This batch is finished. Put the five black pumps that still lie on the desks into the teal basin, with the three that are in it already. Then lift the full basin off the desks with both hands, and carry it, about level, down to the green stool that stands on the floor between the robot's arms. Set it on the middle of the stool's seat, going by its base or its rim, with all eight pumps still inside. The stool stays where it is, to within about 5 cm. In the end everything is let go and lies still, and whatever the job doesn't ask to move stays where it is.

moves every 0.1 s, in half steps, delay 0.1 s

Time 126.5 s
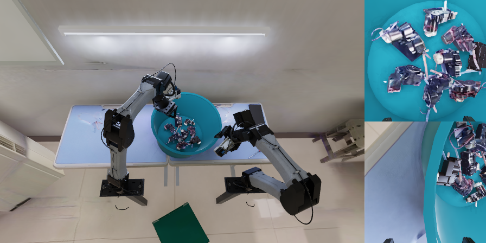C561 R551715343451585518437451560059 L490712379535593491573467440060

L442480567501496488500
L440480567501496488500
L459482549503500490500
L464484543503500490500
L466486539503500490500
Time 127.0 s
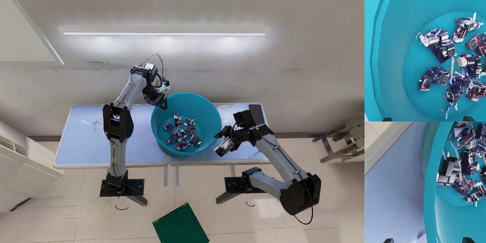C561 R551715343451585518437451560059 L479712390540591489574461445060

L464486543505498490500
L469488535505498492500
L475492528503498492500
L480494522503498492500
L480498520503498494500
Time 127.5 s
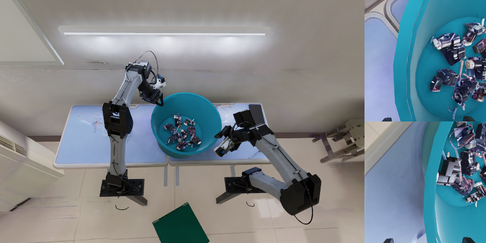C561 R551715343451585518437451560059 L475713395542590489575459448060

L480496520503498494500
L482496520503498494500
L482494520505498494500
L480494518503498494500
L482492518505498494500
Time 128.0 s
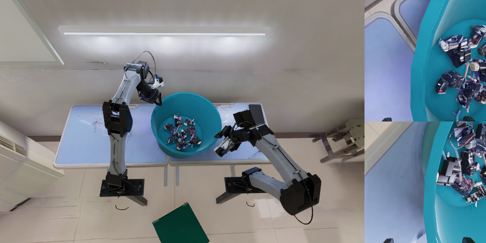C561 R551715343451585518437451560059 L473715397544589489575457450060

L485490515505498494500
L489488511504500496500
L491488509
L491488509504500496500
L491488509504500496500
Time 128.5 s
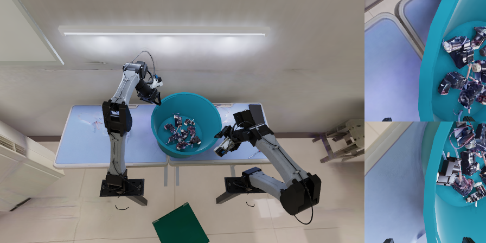C561 R551715343451585518437451560059 L472716398544589489575456451060

L491486509504500496500
L493488509
L495492506
hold
hold
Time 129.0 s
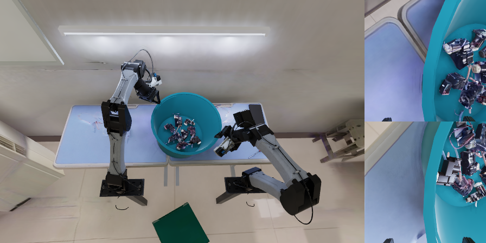C561 R551715343451585518437451560059 L471714399546588491575456450060

hold
R492510503 L508512499
R483522509 L516524495
R475540508 L525540490
R474560500490502497500 L530550481
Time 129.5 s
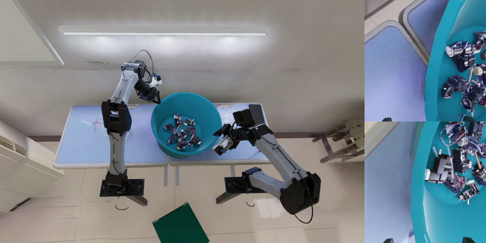C561 R547716347448582523438446557059 L471719400546588491575456450060

R479572492486504495500 L534544477
R481574488487504493500 L538536475
R485568487489504493500 L538524477
R487566487489504493500 L534518481
R495554486489504493500 L526506482
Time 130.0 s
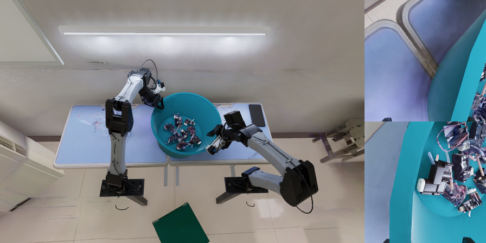C561 R542724349448583522438446558059 L476730399546588489575455450060

R499546484489502493500 L522498482
R504536482491502493500 L517490486
R504532480493502493500 L515486485
R506530480493502493500 L515484487
R506528480492500495500 L515484487
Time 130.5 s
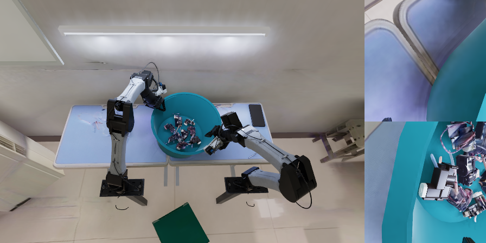C561 R541726350449583521439447559059 L477732398546588489575455451060

R506528482492500495460 L515484487504500500460
R506528480492500495460 L515484487504500500460
R503522484492500495460 L511482489504500500462
R501510494496500498480 L498488498504498502480
R502506496496504500486 L496492498502500502489
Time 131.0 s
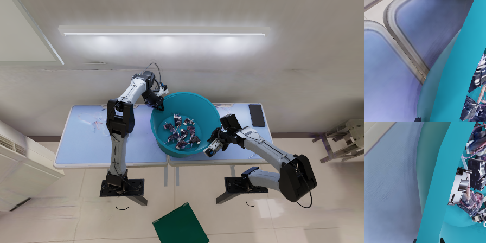C561 R541729348450584519436449557014 L479731397546588490575455451011

R502506496494506499486 L498492498502502502489
R502506496494506499486 L498492500502502502490
R502506496494506499490 L498492500
R502496498494506499490 L498478502
R502484498494506499490 L498466502
R502466500496506502490 L500446504
R504450502498506500490 L503430508506502499490
R502440496502510500490 L509418507511504495490
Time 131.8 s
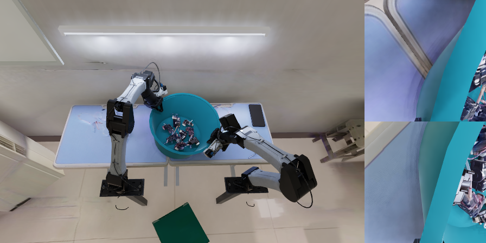C561 R540726345448584515436450558014 L477728394543589486577456454011

R503438486506512497490 L514412499515506491490
R501454462506514497490 L514426479515508491490
R499466446506516497490 L513438465515510491490
R500480432504518496490 L513456447511510491490
R505496446500516496490 L516476461507508491490
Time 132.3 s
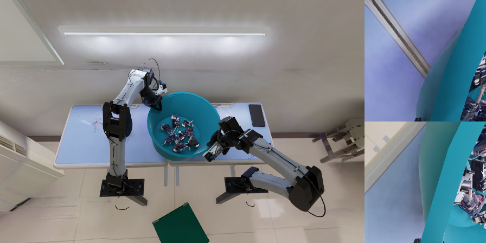C561 R538718335449584520438448559014 L477718387542590487575457450011

R505502446498518496490 L518486459505510490490
R502502438498518496490 L518486455507510491490
R501502426498520498490 L519484442505510492490
R505500448498520498490 L518480459507508493490
R505500450498520500490 L518480461507508491490
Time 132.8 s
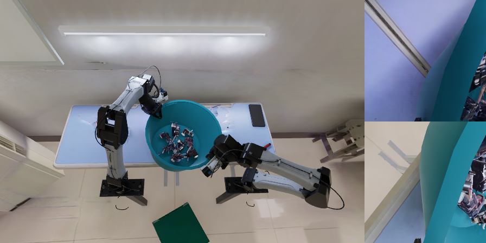C561 R536718320450584522440448561013 L478718375541590483572457446011

R501500442498520500490 L518486455507510491490
R499500428498524500490 L519486443507512491490
R501500448498522502490 L518484459507510491490
R501498448496522502490 L518486459505510490490
R499496440496522502490 L518488453505510490490
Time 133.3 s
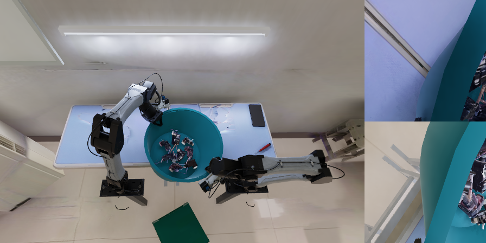C561 R534719305452584527443447563013 L479718363540590483569458441011

R497494425494524501490 L518488439503510490490
R497492445492522503490 L514488455503508490490
R497492444492522503490 L516490453501508492490
R498494434490520503490 L519494445499510492490
R495492417488522503490 L518494433497510494490
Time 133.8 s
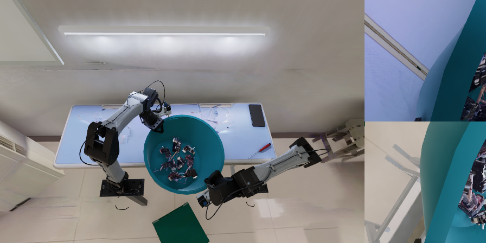C561 R532719291455583532446446565013 L481717352540590483565459436011

R498490438486520505490 L515494447497508494490
R498490436486520503490 L517496447497508494490
R499490428486520503490 L520498440497508492490
R496490411484522503490 L521500428495510493490
R496490429484520505490 L517500443494508495490
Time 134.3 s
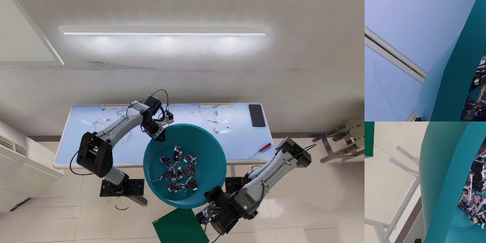C561 R532720276456582536450444566013 L483717340540590483561460432011

R498488430484520505490 L519500443492510495490
R499488422484520503490 L522502436493510493490
R498488407482522502490 L525502424492512495490
R497488427482520504490 L520502440492508495490
R499488428482520504490 L522502440492510495490
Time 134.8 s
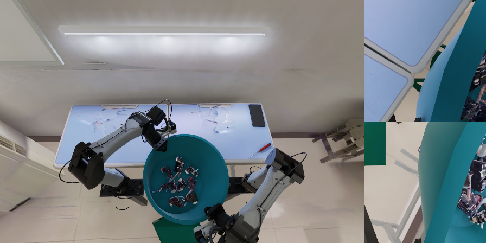C561 R531720262458582539454444568013 L486717328539590481558460429011

R499486420482520502490 L524504434492510495490
R497486403482522502490 L525504420492512495490
R497486423480520504490 L520504436492510497490
R497486423482520504490 L520502438492510497490
R497484417482522502490 L524502434492512495490
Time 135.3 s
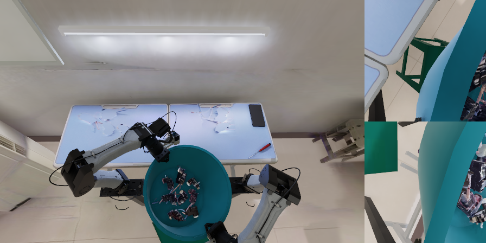C561 R531721248460582541457443570013 L489718316538590479554460426011

R495484403482524504490 L525502420492514497490
R495484423479520506490 L520504436492510499490
R497492425479522506490 L522512438492510499490
R499498420482522504490 L526518432492512497490
R497506405482524504490 L529524422492514497490
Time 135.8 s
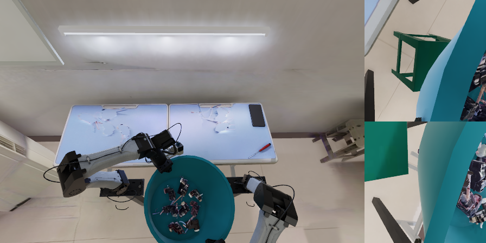C561 R531722235462582543460443572013 L492719304538590477550460423011

R495500425480522504490 L522518440492510499490
R496510431479520506490 L521530444492510499490
R498520432482520504490 L525540444492510497490
R499536424482522504490 L528554436492512499490
R498524438481522506490 L521540450494510501490
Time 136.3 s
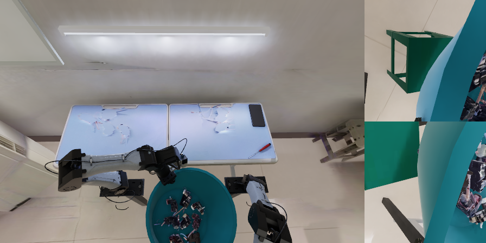C561 R531731221465581546464443574013 L496728293537590476546460421011

R497528444479522508490 L522550456492510501490
R497536445479520508490 L524562456490510501490
R497554442479522508490 L524578452490512501490
R494538451479520508490 L516560461492510503490
R492540459479520508490 L511562467492510503490
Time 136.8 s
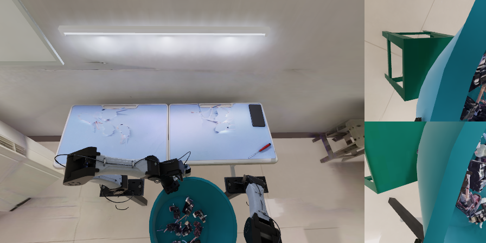C561 R532743215466581548466442574013 L499740288537590476543460419011

R491546461479518508490 L511572469490510503490
R492562459479520508490 L509588467490510503490
R489546465481518508490 L505568470492508503490
R491546471481518508490 L504566476494508503490
R490550473479518508490 L504576478492508503490
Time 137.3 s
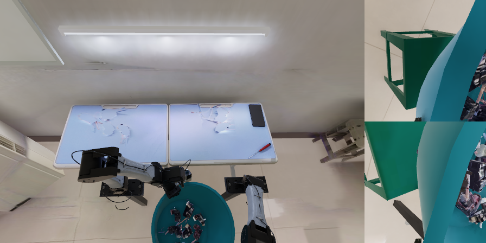C561 R532756212467582547467443575013 L500754285537589474542459419011

R488568475481518508490 L502592478492508503490
R489556483483516507490 L501570486496508504490
R491558487485516507490 L501570488498506504490
R491560487486516505490 L503578488496506500490
R491576487486516505490 L501594488496508502490
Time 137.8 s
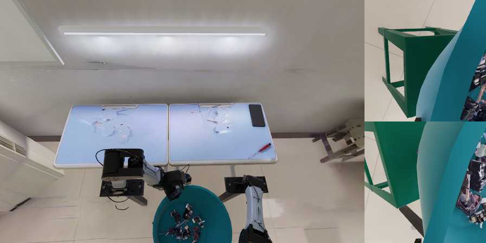C561 R533769211467582546467444576013 L501768284536589473542458420011

R487560489485516507490 L497574490498508504490
R487558489487516507490 L497572490498508502490
R489562489488516505490 L501580490496508500490
R489576489486518505490 L499594490496508502490
R485558487485518507490 L499576488496508502490
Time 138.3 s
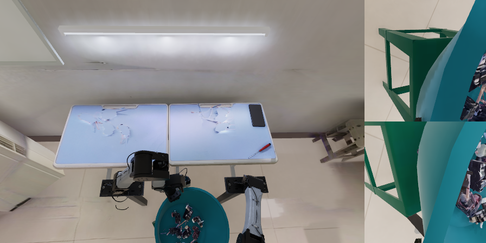C561 R533785212466582546467444576013 L500783285536589473544459420011

R485548485485518507490 L501566486496510502490
R482540482485518507490 L501560486496510500490
R483540484486520505490 L499562486496510500490
R483534484486518505490 L499556486496510500490
R481526484485518507490 L497548486496510502490
